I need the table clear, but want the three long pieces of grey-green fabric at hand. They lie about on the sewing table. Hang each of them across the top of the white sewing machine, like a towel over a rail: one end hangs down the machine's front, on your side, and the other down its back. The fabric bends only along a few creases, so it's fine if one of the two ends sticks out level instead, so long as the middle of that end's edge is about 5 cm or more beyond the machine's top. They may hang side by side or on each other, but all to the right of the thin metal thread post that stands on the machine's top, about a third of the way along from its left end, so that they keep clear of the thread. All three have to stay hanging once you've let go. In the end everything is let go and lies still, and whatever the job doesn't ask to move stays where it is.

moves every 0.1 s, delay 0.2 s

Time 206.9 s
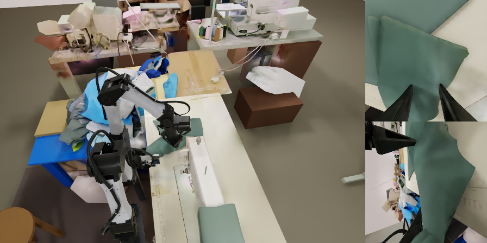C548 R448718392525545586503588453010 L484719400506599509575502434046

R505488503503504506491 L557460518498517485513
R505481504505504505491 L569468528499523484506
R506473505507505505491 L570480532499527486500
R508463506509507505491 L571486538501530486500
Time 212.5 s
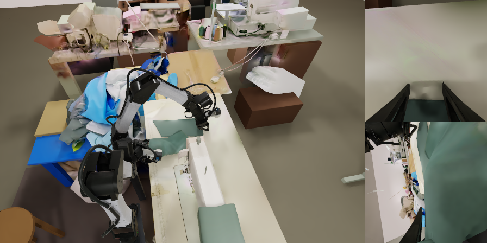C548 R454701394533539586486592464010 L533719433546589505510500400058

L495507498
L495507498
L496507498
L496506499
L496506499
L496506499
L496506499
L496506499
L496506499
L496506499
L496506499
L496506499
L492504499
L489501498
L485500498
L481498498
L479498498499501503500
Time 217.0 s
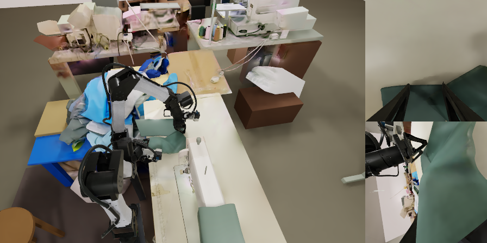C548 R454701395532538587486593465010 L498718426526596496504495400058

R501501499 L476445554497494489500
L461463550491491491500
L454473543487490492500
L451476534484487489500
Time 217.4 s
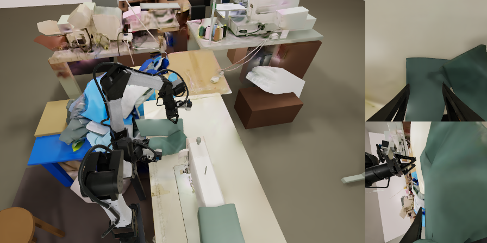C548 R454701395532538586486592464010 L481709439520597489519485403058

L449478529483485487500
L446481521481481483500
L443485514478477480500
L445487506477472476500
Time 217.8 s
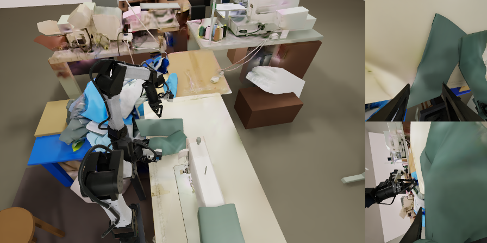C548 R454701395532538586486592464010 L459707445523593470539463416058

L447490500477468473500
L458492501484469473500
L467494504491472475500
L479494507498479480500
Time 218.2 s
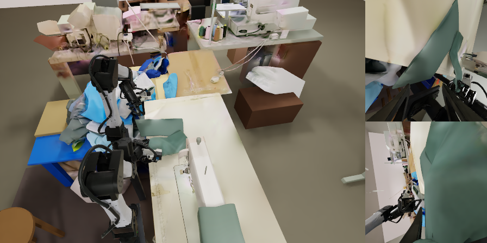C548 R454701394532539586486592464010 L434706441556568453557427463058

L485495509502484485500
L493495512506491490500
L497495513508495494500
L499494513510497496500
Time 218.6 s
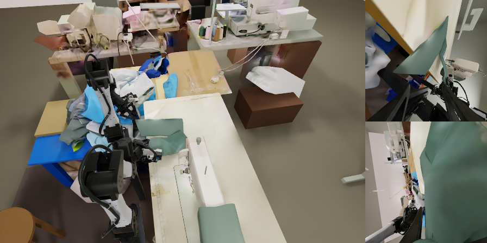C548 R454701394532539586486592464010 L428706439574553458552416483058

L499494513509498497500
L499495512509498498500
L498495513509498498500
L498495512508498499500
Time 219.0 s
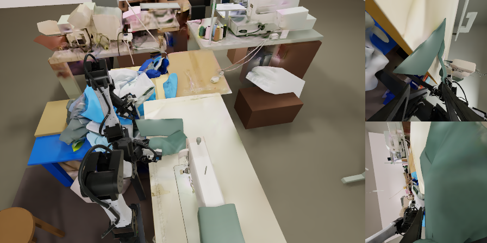C548 R454701394532539586486592464010 L428706440576551460549414484058

L498496510507499500500
L498496509506499501500
L498497507505500501500
L498499504503500501500
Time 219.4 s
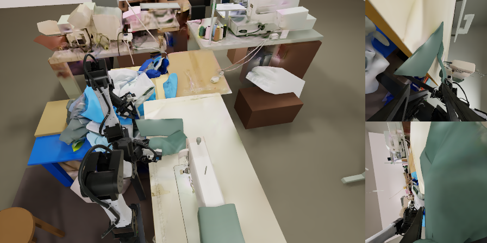C548 R454701394532539586486592464010 L428705441577552463548414481058

L499500502
hold
hold
R503492500500501499491
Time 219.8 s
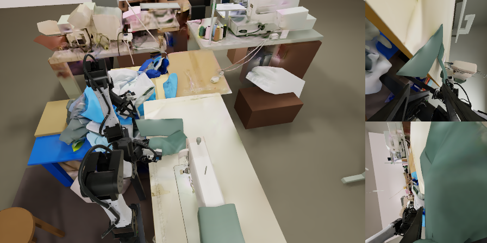C548 R454701394532538586486592464010 L428705442577553465548415479058

R505484501500502499491
R509468504502505500491
R513454509504507500491
R516444513506508500491
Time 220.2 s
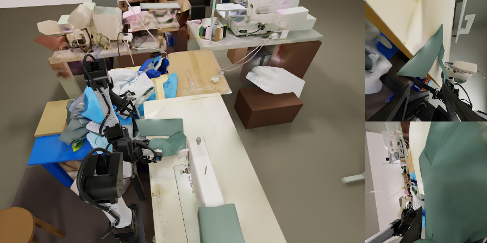C548 R454700393534542584487591460010 L428705443577553465548415479058

R518441513507508500491
R518443511506509500491
R518444510506509500491
R518443511506509499491
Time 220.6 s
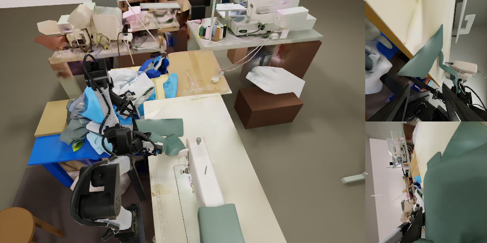C548 R458687395539541582485591462010 L428705443577553465548415479058

R518442510506509499491
R518442510506509499491
R519442509506509500491
R519444508506509500491
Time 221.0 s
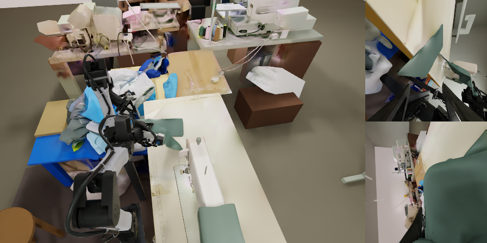C548 R462672397546540579483592464010 L428705443577553465549415479058

R518445508506509500491
R515453507506507500491
R513463506505506499491
R509480505503504499491
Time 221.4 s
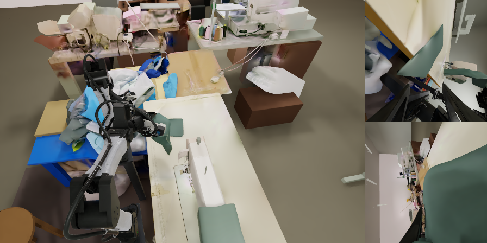C548 R467656399552538576480592467010 L428705443577553465549415479058

R506489504502503500491
R505495504
R504495505
R504495505
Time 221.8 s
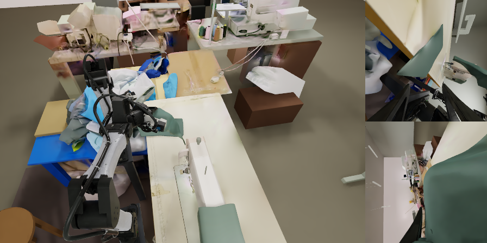C548 R469650399555536576480593470010 L428705443577553465549415479058

R504494505
R503497505
R502501504
R501503502
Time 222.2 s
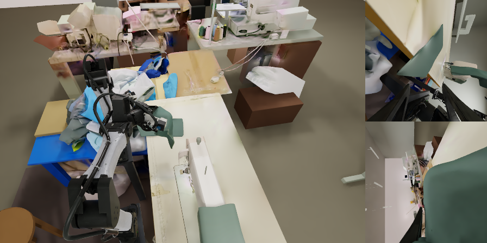C548 R469648399555535576479594472010 L428705443577553465549415479058

hold
hold
hold
hold
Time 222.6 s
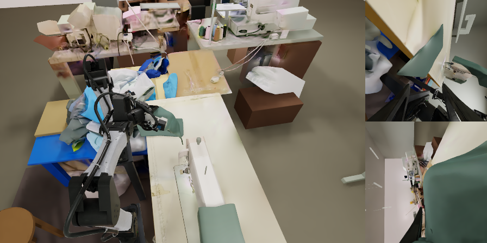C548 R470649400556535575479594472010 L428705443577553465549415479058

hold
hold
hold
hold
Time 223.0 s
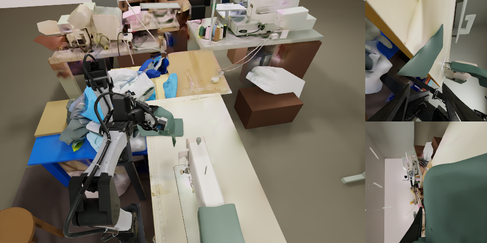C548 R470649400556535575479594472010 L428705443577553465549415479058

hold
hold
hold
hold
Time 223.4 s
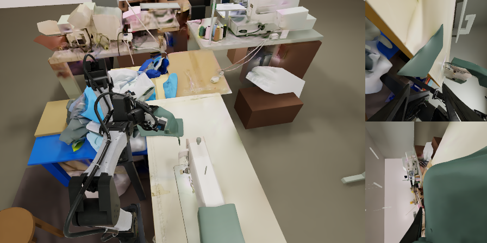C548 R470649400556535575479594472010 L428705443577553465549415479058

hold
hold
hold
hold
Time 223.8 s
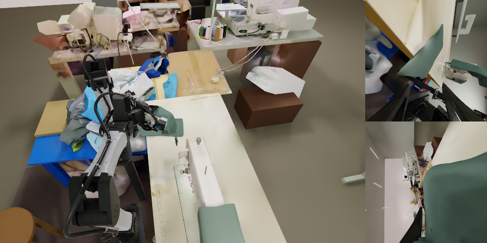C548 R470649400556535575479594472010 L428705443577553465549415479058

hold
hold
hold
hold
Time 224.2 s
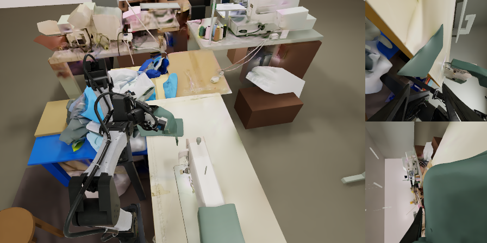C548 R470649400556535575479594472010 L428705443577553465549415479058

R505496503500501499491
R511492505501501499491
R522484509503503498491
R528478512504503497491
R537472515505503496491
R544468516505504494491
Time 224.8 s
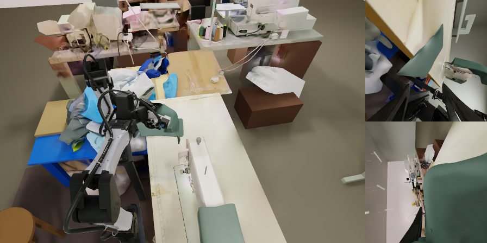C548 R475646402559532574478595476010 L428705443577553465549415479058

R552466512505504493491
R555466508504504492491
R556468499503504492491
R556470493502504492491
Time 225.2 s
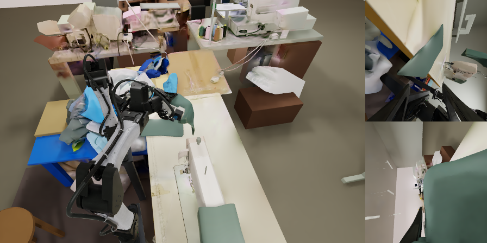C548 R496633405569521569482598488010 L428705443577553465549415479058

R554473483502504493491
R552475477501505493491
R547479467500505494491
R544480461500505495491
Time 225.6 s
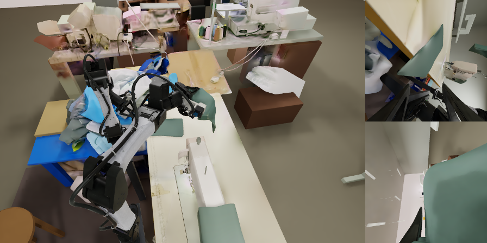C548 R518623399578513561487599495010 L428705443577553465549415479058

R538483453499504496491
R531480445500504496491
R522479438500504496491
R516485435499504497491
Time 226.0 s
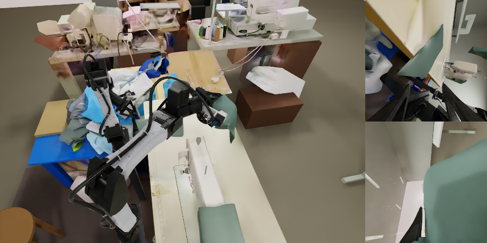C548 R536619383586510550490599497010 L428705443577553465549415479058

R513495436498504499491
R513501437497504500491
R511505438496504501491
R509506439496504501491
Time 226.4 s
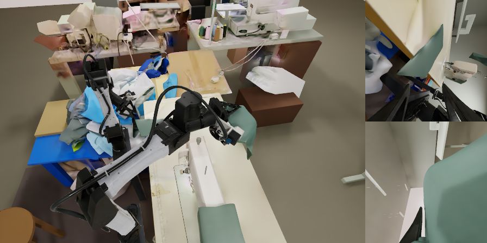C548 R544613361591507541492600501010 L428705443577553465549415479058

R505508444496503502491
R503510449495501503491
R502513453495500504491
R501514455496499505491
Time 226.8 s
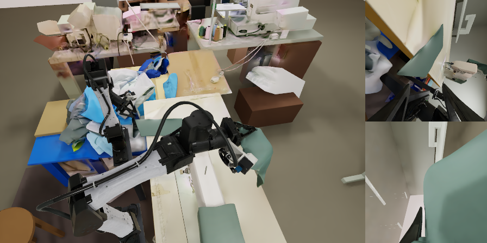C548 R551614338595508529491600500010 L428705443577553465549415479058

R499516456496499506491
R498517457497498507491
R496517460498498507491
R494516462499497507491
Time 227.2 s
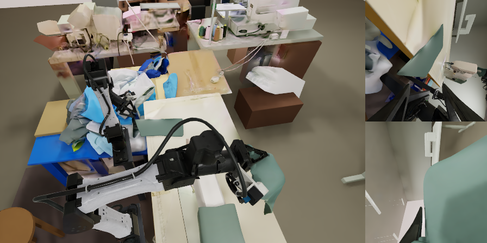C548 R555617318597515521485599499010 L428705443577553465549415479058

R492514470499496506491
R490511475500496505491
R489507485500495503491
R489505491500495502491
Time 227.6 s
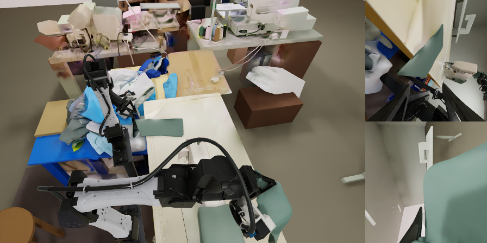C548 R556622301596523515477597500010 L428705443577553465549415479058

R490502500499495501491
R491502505499495501491
R491501507499495500491
R492500506499495500491
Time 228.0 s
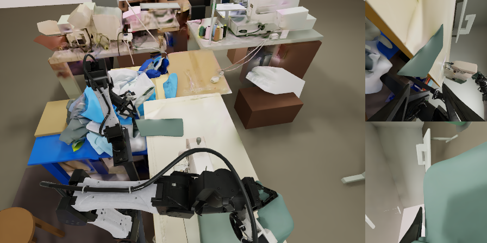C548 R555623296595525516474597501010 L428705443577553465549415479058

R492500506499496500491
R492500506499496500491
R493500505499497499491
R496502504
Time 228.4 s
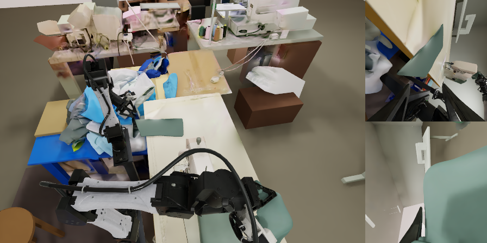C548 R554623297595525517474597501010 L428705443577553465549415479058

R499505502
R501504501
R501503501
hold
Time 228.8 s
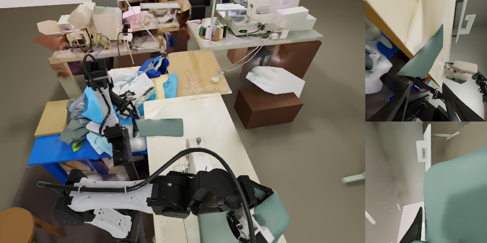C548 R553623297595525519475597500010 L428705443577553465549415479058

hold
hold
hold
hold
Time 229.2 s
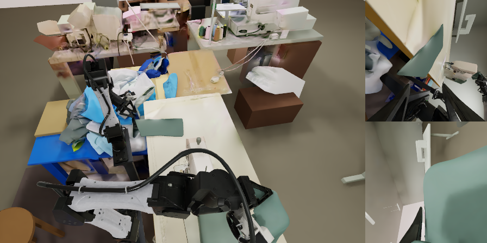C548 R553623297595525519475597500010 L428705443577553465549415479058

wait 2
R493502498
R486503497
R473503495
R463501492
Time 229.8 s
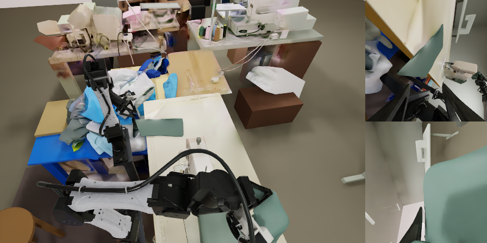C548 R552625297595526519474596500010 L428705443577553465549415479058

R456502491
R455504492
R456507492
R457509492
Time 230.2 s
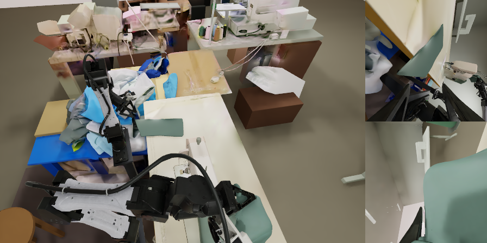C548 R538626294595525518475597500010 L428705443577553465549415479058

R459512495499497501491
R460516497500496501491
R464519500500495501491
R466522503500495501491
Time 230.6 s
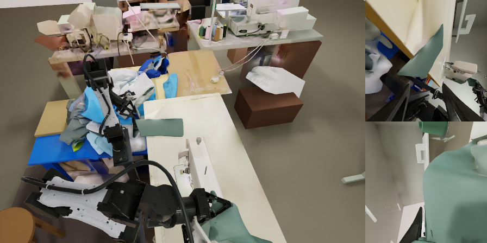C548 R526628291596524517475597500010 L428705443577553465549415479058

R469524505500494501491
R471525505500494500491
R475525506500493500491
R478526508501493499491
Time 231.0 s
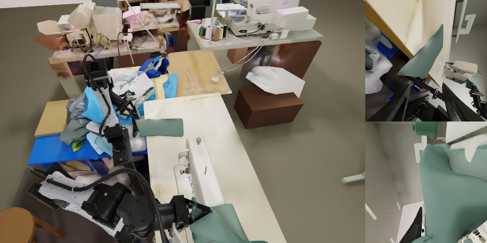C548 R514635290595524518475597500010 L428705443577553465549415479058

R482525510501493499491
R484527511501493499491
R486522509501493499491
R488519508501494499491
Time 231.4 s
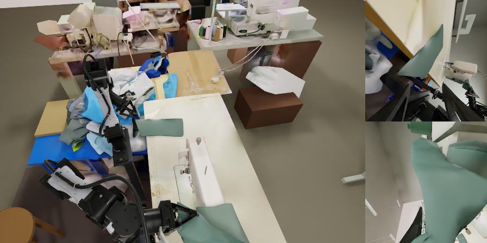C548 R506645291595522521478598498010 L428705443577553465549415479058

R493511507501495499491
R496506507501496500491
R498503505501497501491
R499502503
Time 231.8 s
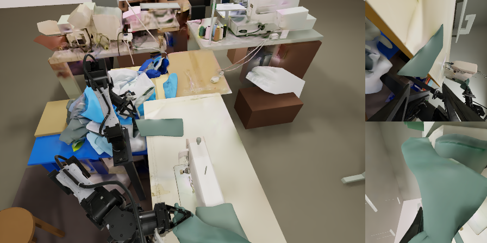C548 R503649292595520524480598497010 L428705443577553465549415479058

R499502502
R499502502
R500502501
hold
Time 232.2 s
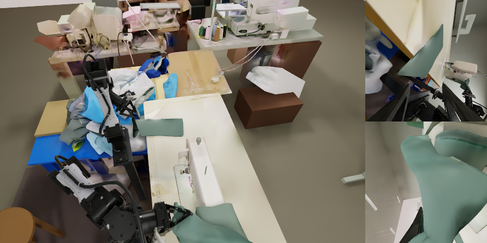C548 R503649293595521525480598497010 L428705443577553465549415479058

hold
hold
hold
hold
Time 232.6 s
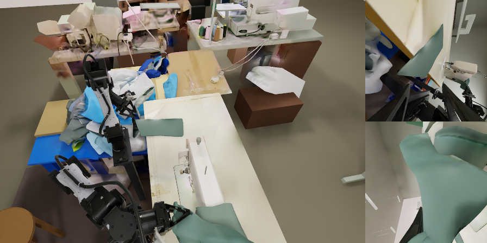C548 R503649293594520526480598497010 L428705443577553465549415479058

hold
hold
hold
hold
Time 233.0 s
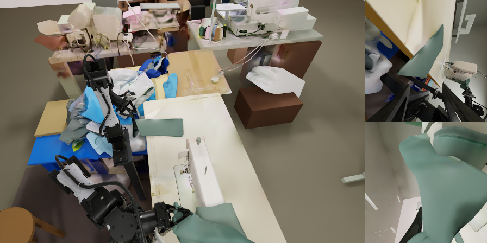C548 R503649293594521526479598497010 L428705443577553465549415479058

hold
L507500506501501503500
L514499511501503506500
L531495521503505511500
L545491527504505515500
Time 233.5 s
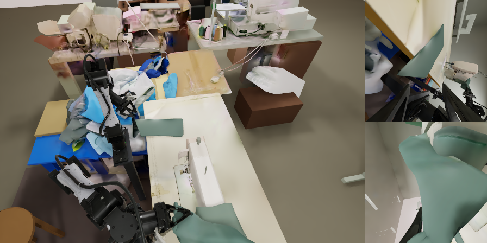C548 R503649293594521526479598498010 L429705444575555464550417476058

L562484526505503514500
L572479523503499513500
L577474513502496509500
L579472505501495506500
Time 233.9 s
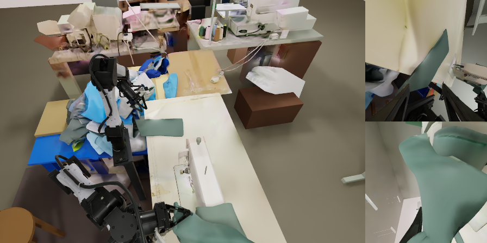C548 R503649293594521526479598498010 L447702452560571463557430458058

L577468493499494502500
L576466487498494500500
L573464477497495498500
L572462471496495496500
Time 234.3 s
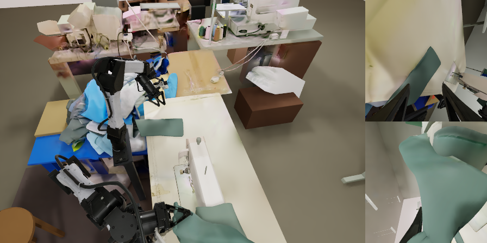C548 R503649293594521526479598498010 L474694452556576466559435451058

L567460463495496495500
L563458458493497494500
L558456452492498494500
L554455448491499493500
